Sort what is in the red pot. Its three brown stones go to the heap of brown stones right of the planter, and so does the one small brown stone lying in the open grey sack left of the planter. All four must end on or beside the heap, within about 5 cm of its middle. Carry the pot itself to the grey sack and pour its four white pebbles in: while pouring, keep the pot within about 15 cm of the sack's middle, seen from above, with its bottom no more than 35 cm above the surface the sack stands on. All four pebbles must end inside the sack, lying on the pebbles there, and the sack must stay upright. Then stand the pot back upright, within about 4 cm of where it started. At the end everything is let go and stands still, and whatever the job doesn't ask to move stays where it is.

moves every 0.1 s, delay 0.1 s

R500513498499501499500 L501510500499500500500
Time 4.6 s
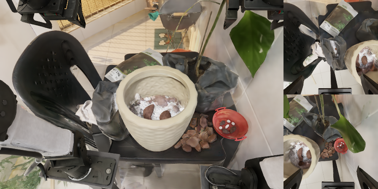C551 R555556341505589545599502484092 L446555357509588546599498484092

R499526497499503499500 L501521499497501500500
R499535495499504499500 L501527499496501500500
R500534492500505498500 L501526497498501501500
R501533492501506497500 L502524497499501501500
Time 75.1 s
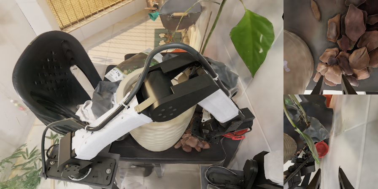C551 R581555347512588546598481511028 L541663330483593532591528468027

L514467498502500494500
L513470498502500494500
L514469499503500493500
L515467498503500493500
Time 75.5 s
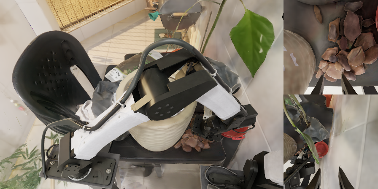C551 R581555347512588546598481511028 L542659330484593532591527469027

L514467498503500493500
L513470497503500494500
L512474498503499494500
L512476498503499494500
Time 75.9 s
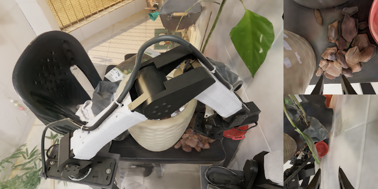C551 R581555347512588546598481511028 L543657330485593533591526468027

L512476498503499494500
L512476498503500494500
L512476499503500494500
L510480499502500495500
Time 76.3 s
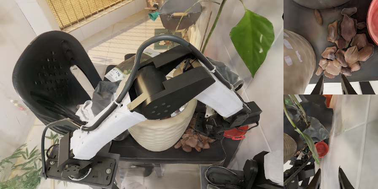C551 R581555347512588546598481511028 L544654329487593533592524469027

L505488501502499497500
L500497501
hold
hold
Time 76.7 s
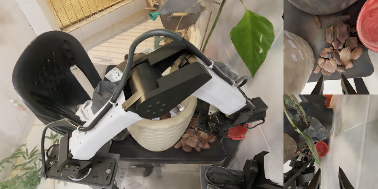C551 R581555347512588546598481511028 L546650329490593535593521470027

hold
hold
hold
hold
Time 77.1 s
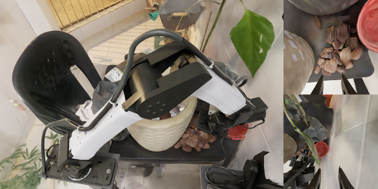C551 R581555347512588546598481511028 L546650329490593535593522470027

hold
hold
hold
hold
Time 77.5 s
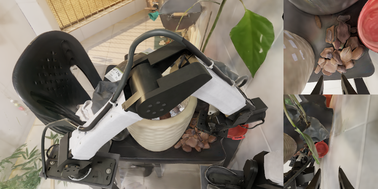C551 R581555347512588546598481511028 L546651329490593535593522470027

hold
hold
hold
hold
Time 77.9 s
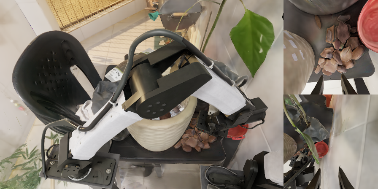C551 R581555347512588546598481511028 L546651329490593535593522470027

done
